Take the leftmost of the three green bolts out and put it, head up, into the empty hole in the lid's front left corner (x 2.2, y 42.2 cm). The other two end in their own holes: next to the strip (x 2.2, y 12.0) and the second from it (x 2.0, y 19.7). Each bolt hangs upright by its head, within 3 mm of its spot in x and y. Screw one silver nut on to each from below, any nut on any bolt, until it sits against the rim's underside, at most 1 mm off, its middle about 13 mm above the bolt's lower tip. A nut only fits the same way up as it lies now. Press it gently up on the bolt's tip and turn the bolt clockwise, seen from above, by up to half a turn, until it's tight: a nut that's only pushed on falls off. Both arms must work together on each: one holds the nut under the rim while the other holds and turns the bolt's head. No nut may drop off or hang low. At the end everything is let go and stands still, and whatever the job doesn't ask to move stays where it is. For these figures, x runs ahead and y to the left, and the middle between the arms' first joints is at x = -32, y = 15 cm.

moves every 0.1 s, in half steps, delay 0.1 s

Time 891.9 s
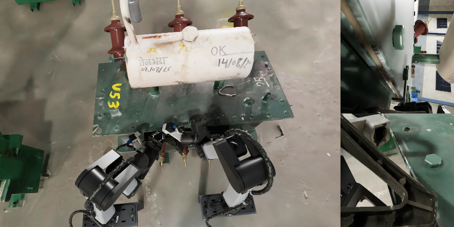C568 R485707307409538516523515596015 L488699311544526586513403523071

R501508499
R500506497
R500506497
R500506497
R502506496
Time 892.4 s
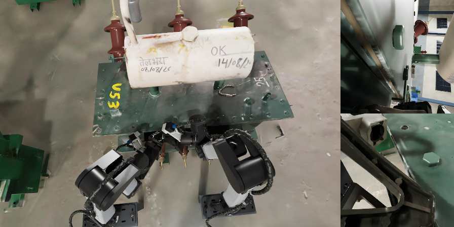C568 R485708308409539517524515596015 L488699311544526586513403523071

R502504496
R502506496
R502506496
R502506496
R502506496
R502504496
R502504496
R502506496
R500504497
R502504496
R502506496
R500508494497500497500
R502510493
R502510493
R502510493
R502510493
R502510493
R502510493
R502510493
R502510493
R500508494
R500508494
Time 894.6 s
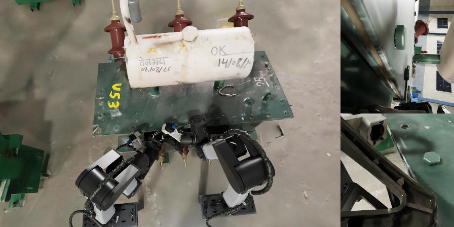C568 R485708308410539517524514596015 L488699311544527586513404523071

R500508494
R500506494
R502506496
R502506496
R500506494
R500506494
R500506494
R502506496
R502506496
R502506496 L500496500
R502506496
R500506494
R502506496
R502506496
R502506496
R500506494
R502502496497498500500
R502498496497496503500
R502498496
R502498496
R502498496
R502498496
R502498496
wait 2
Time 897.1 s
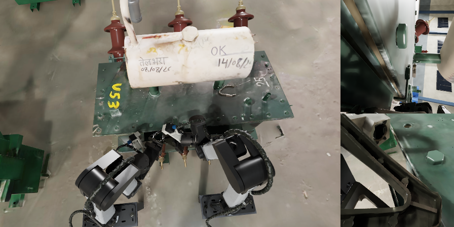C568 R485708307409539515523515596015 L488699311544527586513404524071

L499496501
hold
hold
hold
hold
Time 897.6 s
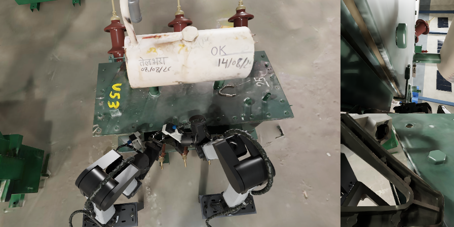C568 R485708306409538515522516596015 L488699311544527586513404524071

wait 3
R498496504501502501500
R498492507
R498492507
R498494507
R500494506
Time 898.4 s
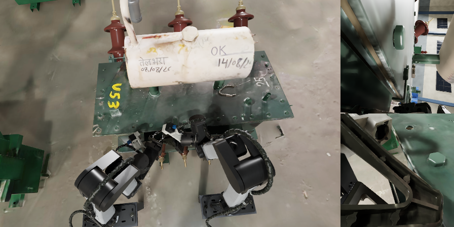C568 R485708307409538514521516596015 L488699311543526586513404523071

R500494506
R500494506
R498494504
R498494504
R500494506
R500494506
R500494506
R500494506
R500494506
R500494506
R500494506
R500494506
R498494504
R498494504
R500494506
R500494506
R500494506
R500494506
R500494506
R500494506
R500494506
R500494506
R498494504503502503514
R498494504503502503513
R498494504503502503509
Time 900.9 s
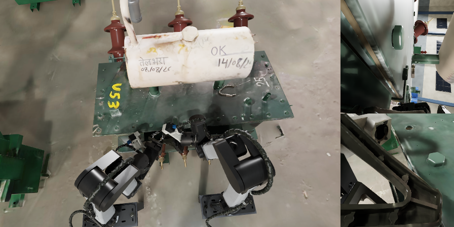C568 R485708307408538514522517596023 L488698311544526586512403523071

R498496504
R498496504
R498496504
R498490504504500504500
R498484504505498509500
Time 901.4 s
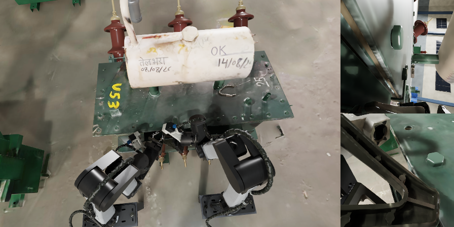C568 R485708307408538514522518596027 L488698311544526586512403523072

R507476502505496512500
R515468502505496517500 L500504500
R527470500504496513500 L500504500
R527472494507496510500 L500504500
R524474491505496506500 L500506500
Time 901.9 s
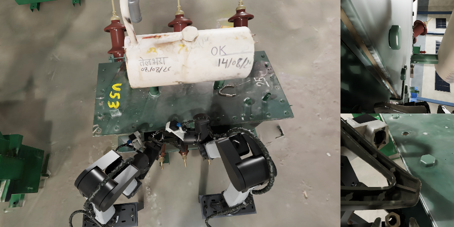C568 R488705308407533514521520596027 L488698311544525586512403522072

R520474490507494505500 L499506499
R519476491508496503500 L499506499
R519480491508496503500 L499506499
R519480491508496503500 L499506499
R519482491507496502500 L499506499
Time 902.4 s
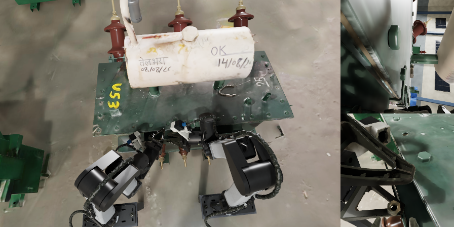C568 R492703307406532514521520596027 L488698312544525586512403522072

R512482492507496502500 L499506499
R506484492507496502500 L499506499
R502486493507496502500 L499506499
R502486496507498502500 L499506499
R501484499508498503500 L499506499
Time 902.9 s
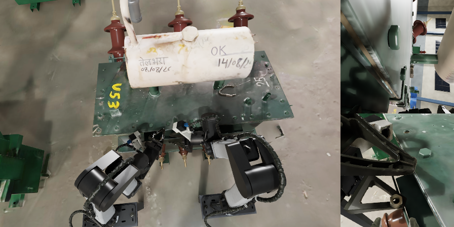C568 R493703306406532513520521596027 L488698312544525586512403522072

R500482500508498503500 L500506497
R500484500508498503500 L500506497
R500484500508498503500 L499506499
R500482500508498503500 L499506499
R500484500508498503500 L499506499
R500484500508498503500 L499506499
R500484500508498503500 L499506499
R500484500508498503500 L499506499
R500484500508498503500 L499506499
R501484501508500503500 L499506499
R501488501507500502500 L499506499
R501494501 L499506499
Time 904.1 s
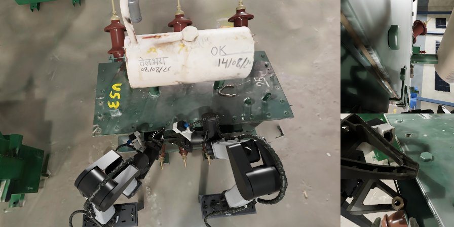C568 R493702306406531512519519596027 L488698312544525586512403522072

L499506499
L499506499
L499506499
L499506499
L499506499
L499506499
L499506499
L499506499
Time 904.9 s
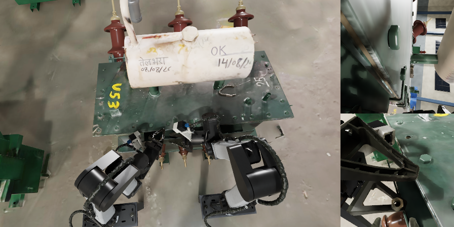C568 R493701306406530513519518597027 L488698312544525586512403522072

R508482500500496500506 L499506499
R515464502503492500506 L499506499
R522450510503488500500 L499504499
R522448515503484500500 L500506497
R522462518499482499500 L503502500499494501505
R520474517494482497500 L506500503500490500505
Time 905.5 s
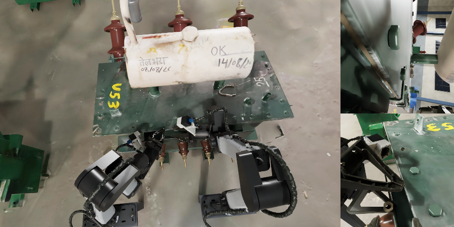C568 R497692311405529512515510598033 L488698312544525586512403522072

R517488522493482498500 L508498506501484499509
R516506526487482498500 L507494510503482497506
R509516510485486498500 L501498510501484499500
R503522506486486499500 L495502510500482500506
R498522504490488501500 L497504508500484500506
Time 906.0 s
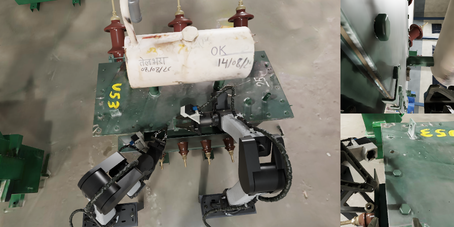C568 R500689319405531505507506600033 L490696312539522589510403520082

R495522515490488501500 L500504506499484499500
R497518511490492501500 L498506504497488500500
R494516505490492501500 L497506506497488500506
R493518501490494501500 L497506506497490500506
R490522501489494502500 L498504504500490500500
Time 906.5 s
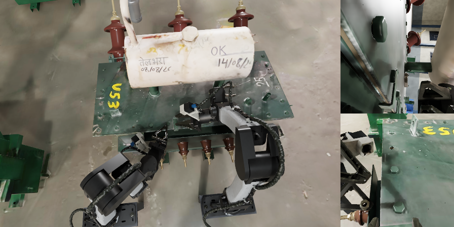C568 R500691322405531500502504600033 L490695313533521592508402520090

R490524501489494502500 L500506503499492501500
R489522502491494502500 L501506501499492501500
R487520504491494502500 L503504503499492499500
R487516501491494502500 L500504503499492499500
R487512498490496501500 L500508503497494500500
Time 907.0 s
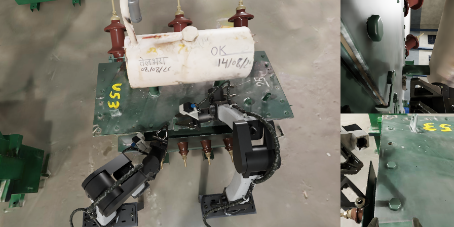C568 R500695324405531499500504600033 L491695313530520593507402519092

R490508495489496502500 L499510501
R490506495489496502500 L500510500
R490506495489496502500 L500510500
R492508494489498502500 L500510500
R490510492486498502500 L500510500
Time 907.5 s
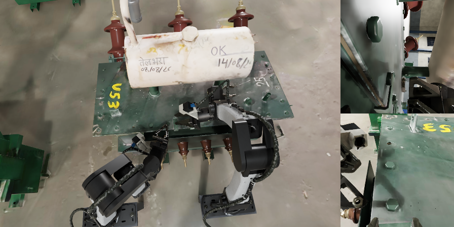C568 R499695324405531499500503600033 L490695314529520594507402519092

R490510492486498502500 L500508500
R492510491486498502500 L500508500
R492510491486498502500 L500506500
R492510491486498502500 L500506500
R492510491486498502500 L500506500
R492510491486498502500 L500506500
R492508491487498501500 L500506500
R493504495490498501500 L500506500
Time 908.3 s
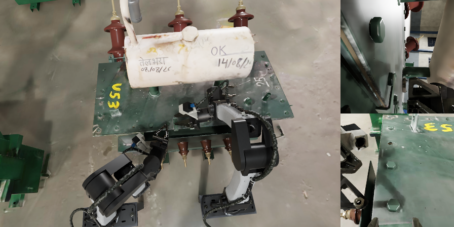C568 R499696324405531497499505600033 L490695314529520594507402519092

L500506500
L501504499
hold
hold
hold
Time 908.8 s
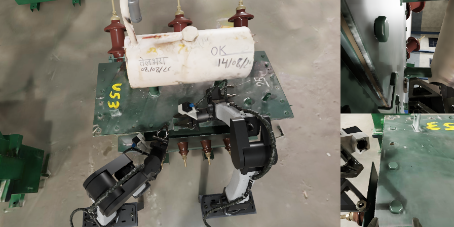C568 R498696323405530496498508600033 L490696313528521594507402520092

hold
hold
hold
R494502500
R489502499501498499500
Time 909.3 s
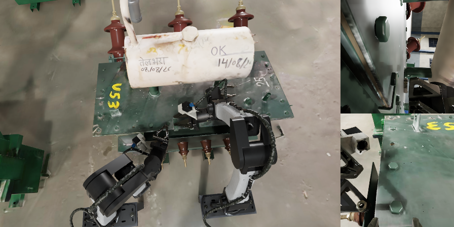C568 R498696323405530496498509600033 L490696313528521594507402520092

R483502499
R483502502
R483502505504498496500
R484504504504498496500
R484506504504498496500
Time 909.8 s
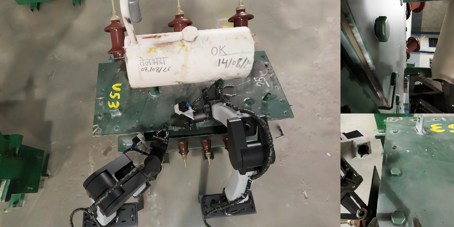C568 R495696322405530493496510599033 L490696313528521594507402520092

R488506508506500495500
R491512508506502492500
R492516510508502488500
R493522507508502485500
R497520506506502486500
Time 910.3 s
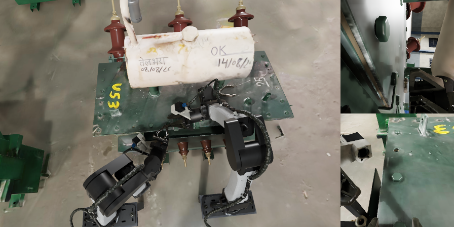C568 R492696322405531492495510599033 L490696313528521594507402520092

R501522507508502485500
R504526507506502483500
R503528506507502480500
R503530506507502480500
R504530504508502479500
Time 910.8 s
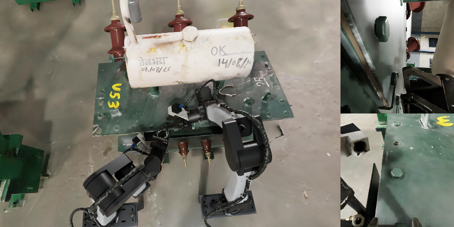C568 R491699322407537491495509599033 L490696313528521594507402520092

R505532506507504478500
R507532507507504478500
R507532505507504478500
R508530506507502478500
R500500500500500500500
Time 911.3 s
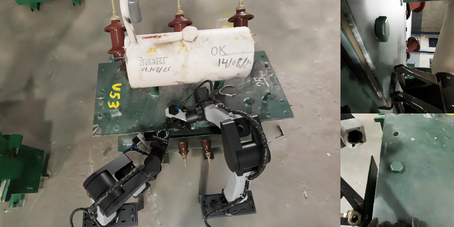C568 R490701322410543492495508600033 L490696313528521594507402520092

R500500500
hold
hold
hold
R505502506501502499467
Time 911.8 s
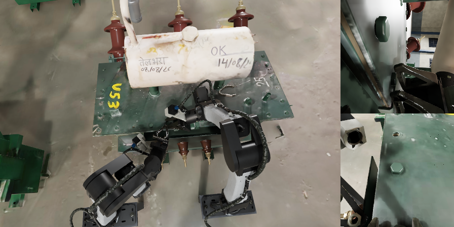C568 R490701322410543491495509599033 L490696313528521594507402520092

R508502509504504499467
R510502508501502499483
R505502506501502499483
R505502506504502499483
R505502506
R505502506
R507502505
R507502505
R506502503
R506504503
R506502503
R506504503
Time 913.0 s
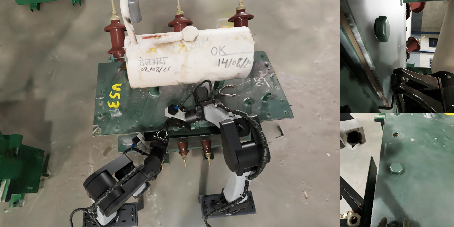C568 R490701322410543492495509599017 L490696313528521594507402520092

R507504502
R507504502
R507504502
R507504502
R507504502
R506504500
R503502500
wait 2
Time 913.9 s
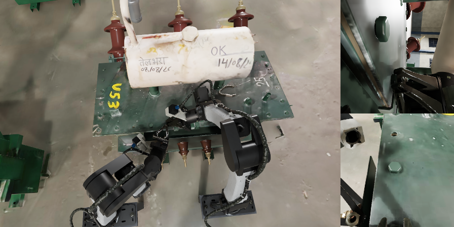C568 R490701322410543492495508600017 L490696313528521594507402520092

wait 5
R503502500500500497514
R503500500500500497508
R501500501500514497507
R501500501499526496500
R501500504500536494500
R499500514500542494500
